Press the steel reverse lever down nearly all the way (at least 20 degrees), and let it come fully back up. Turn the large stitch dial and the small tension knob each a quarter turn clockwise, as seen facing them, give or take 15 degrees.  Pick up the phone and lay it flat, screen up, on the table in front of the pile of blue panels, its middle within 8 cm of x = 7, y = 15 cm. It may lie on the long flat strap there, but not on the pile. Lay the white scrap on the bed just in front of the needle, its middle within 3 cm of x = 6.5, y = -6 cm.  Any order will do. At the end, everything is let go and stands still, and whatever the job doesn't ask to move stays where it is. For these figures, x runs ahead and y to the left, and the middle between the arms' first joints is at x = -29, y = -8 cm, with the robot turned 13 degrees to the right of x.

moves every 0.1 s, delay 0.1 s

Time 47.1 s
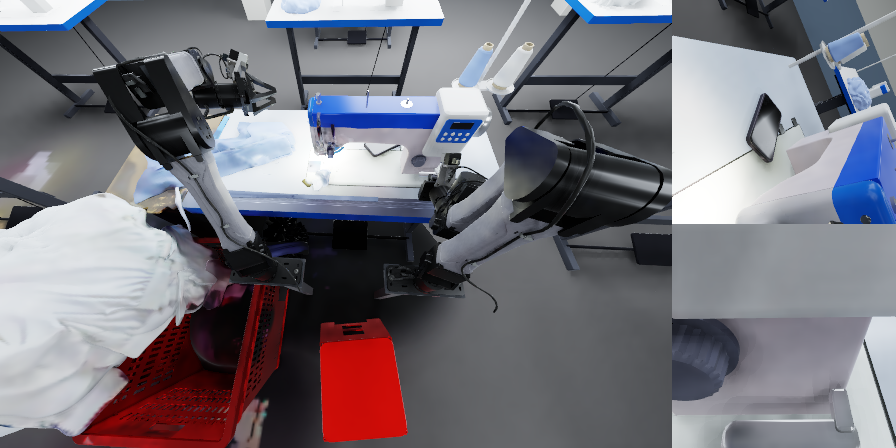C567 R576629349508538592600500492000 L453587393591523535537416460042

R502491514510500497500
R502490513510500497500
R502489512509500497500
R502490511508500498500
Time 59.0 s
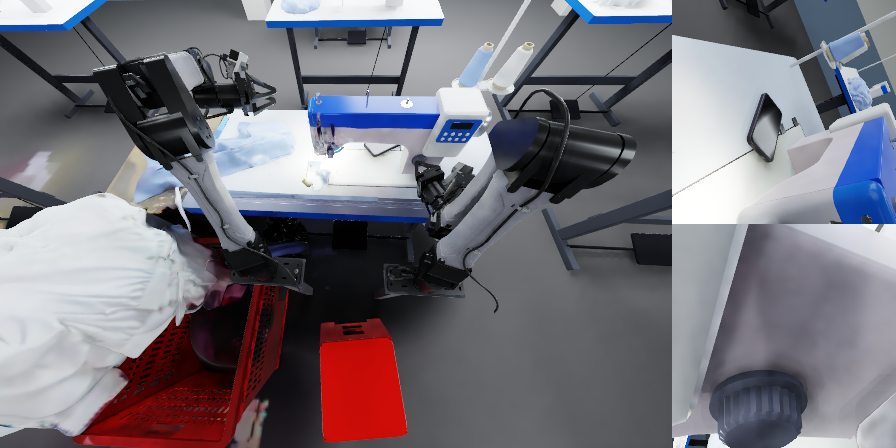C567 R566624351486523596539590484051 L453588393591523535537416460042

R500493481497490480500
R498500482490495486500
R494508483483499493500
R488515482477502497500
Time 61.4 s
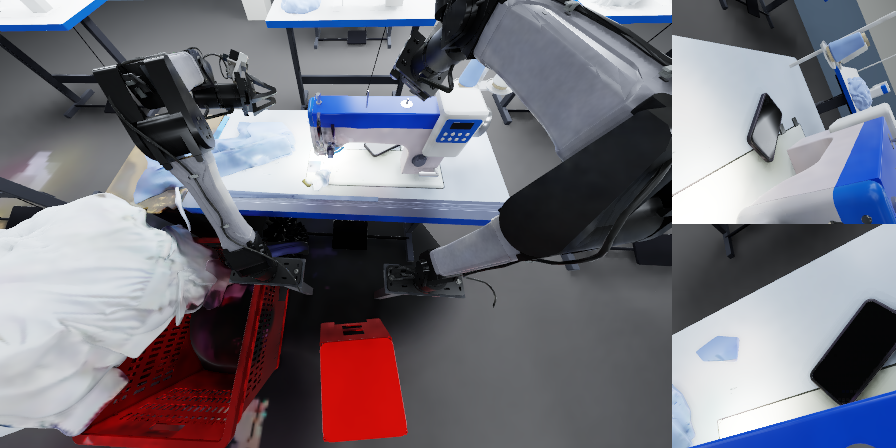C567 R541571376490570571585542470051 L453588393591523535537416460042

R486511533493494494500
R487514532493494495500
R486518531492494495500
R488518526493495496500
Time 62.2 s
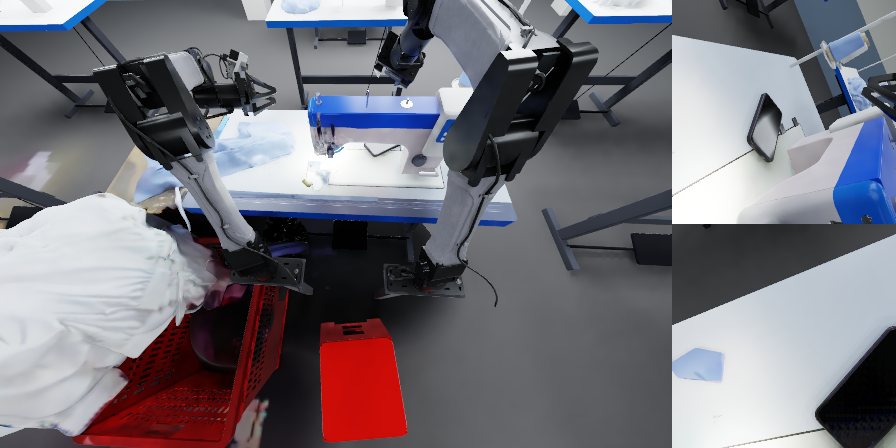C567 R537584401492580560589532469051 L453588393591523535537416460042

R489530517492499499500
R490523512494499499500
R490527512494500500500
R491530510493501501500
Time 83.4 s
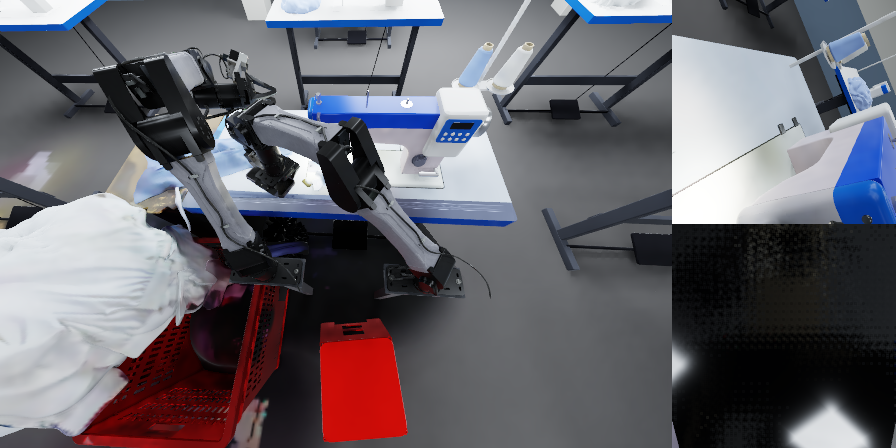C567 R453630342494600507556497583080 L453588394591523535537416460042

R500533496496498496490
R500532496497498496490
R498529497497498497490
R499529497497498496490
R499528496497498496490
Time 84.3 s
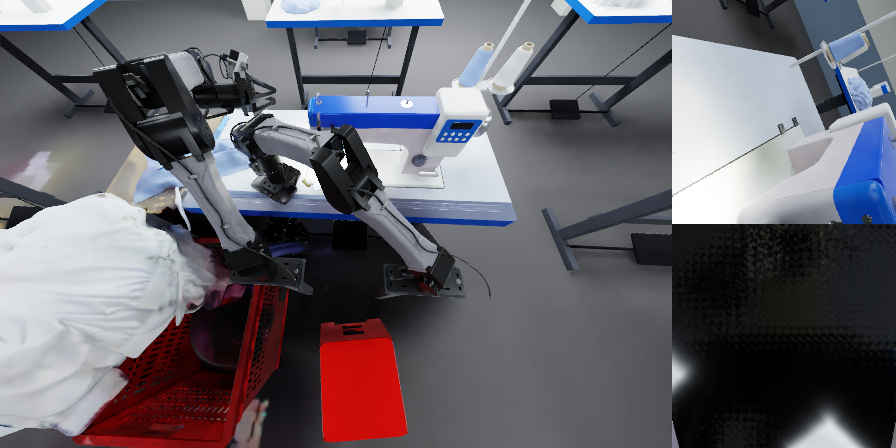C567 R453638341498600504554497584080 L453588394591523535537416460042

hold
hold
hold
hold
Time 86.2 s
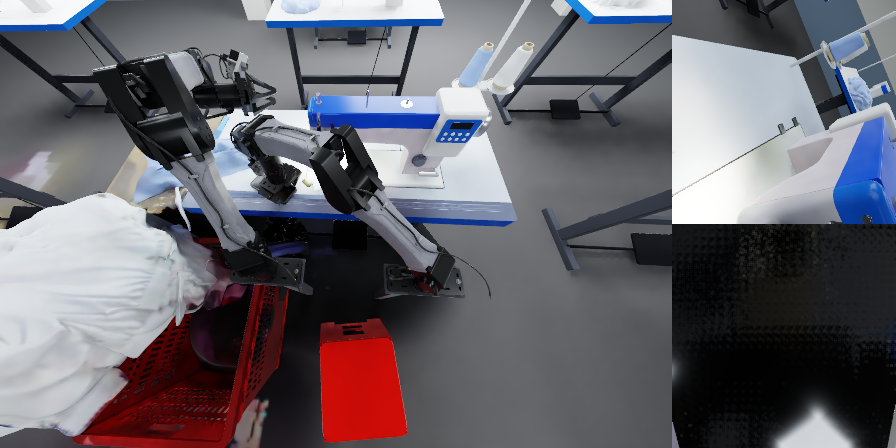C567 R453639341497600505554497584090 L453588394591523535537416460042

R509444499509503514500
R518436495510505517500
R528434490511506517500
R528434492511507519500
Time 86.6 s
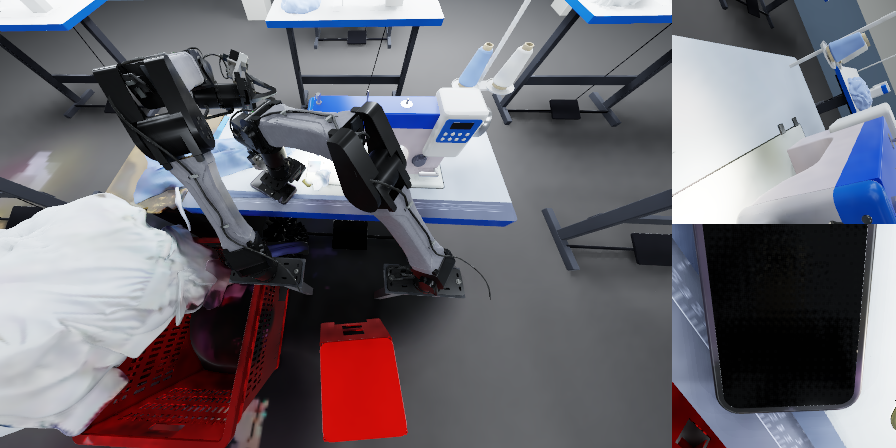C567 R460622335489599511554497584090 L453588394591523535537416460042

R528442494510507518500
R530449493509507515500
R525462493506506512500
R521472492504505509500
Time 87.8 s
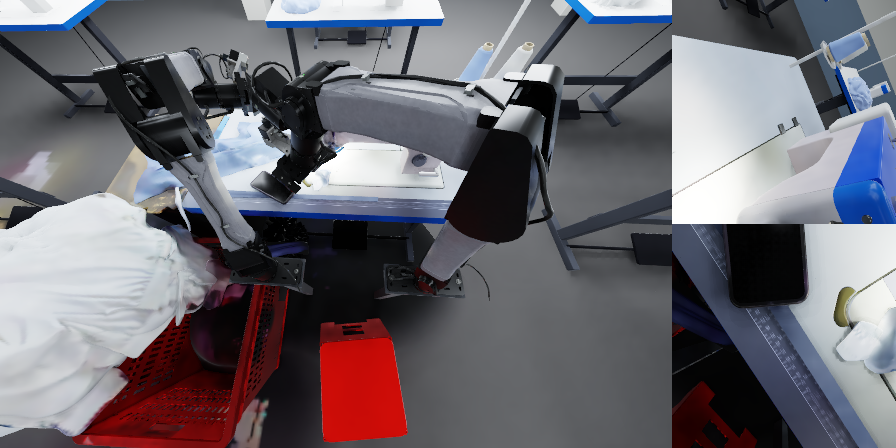C567 R475601330473594523560497580090 L453588394591523535537416460042

R498496501
R499496500
R499498500
hold
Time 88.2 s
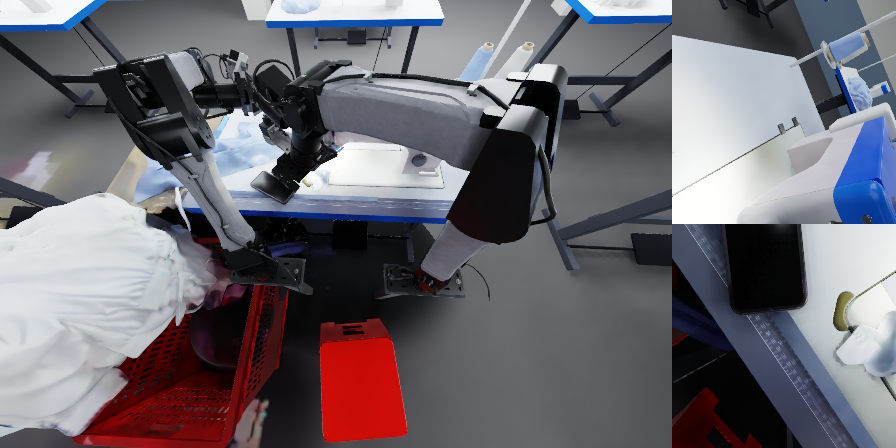C567 R474600330472593524561499579090 L453588394591523535537416460042

hold
hold
hold
hold
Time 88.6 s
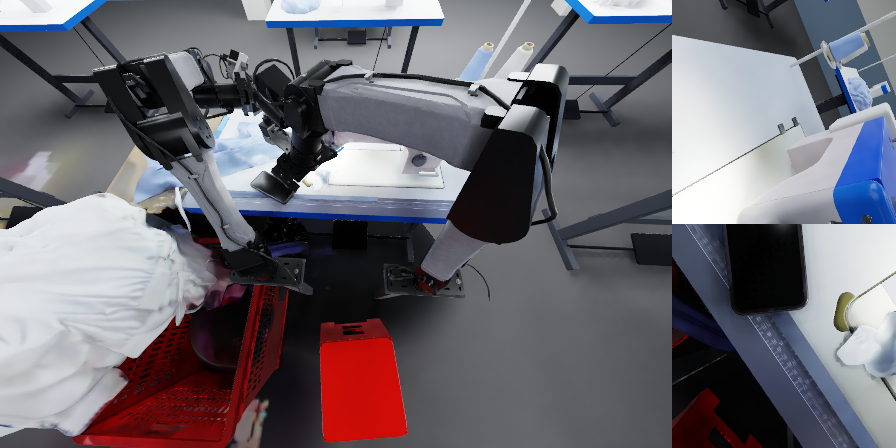C567 R474600330471593524561499579090 L453588394591523535537416460042

hold
hold
hold
hold
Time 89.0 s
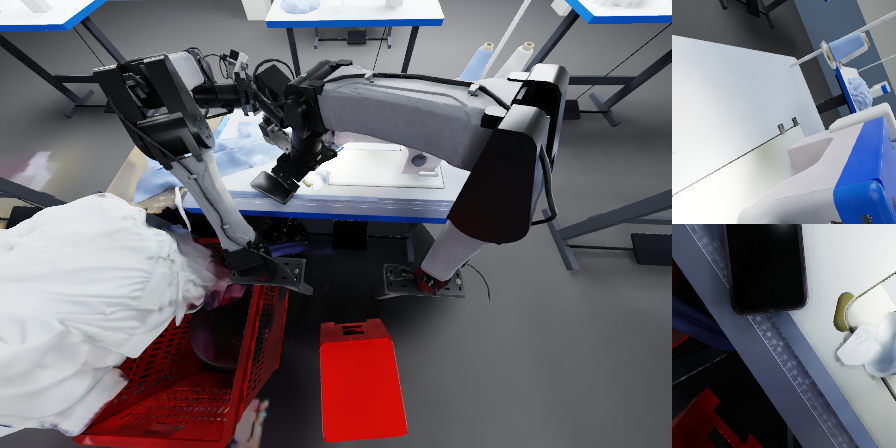C567 R474600330471593524561499579090 L453588394591523535537416460042

hold
hold
hold
hold
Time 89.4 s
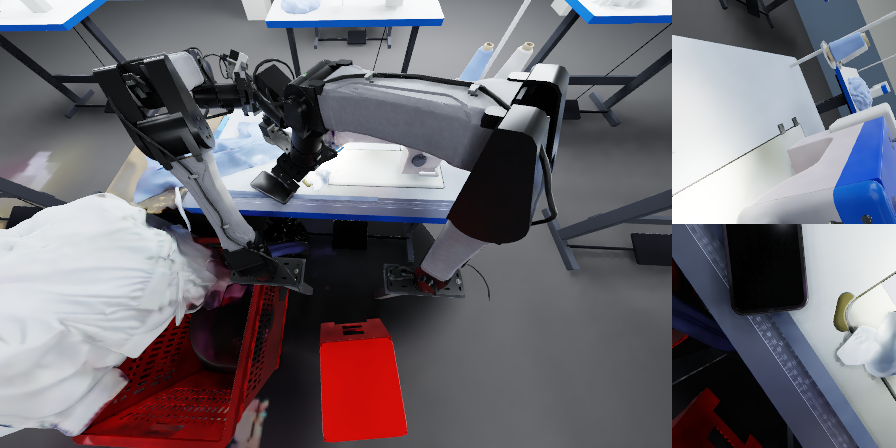C567 R474600330471593524561499579090 L453588394591523535537416460042

done
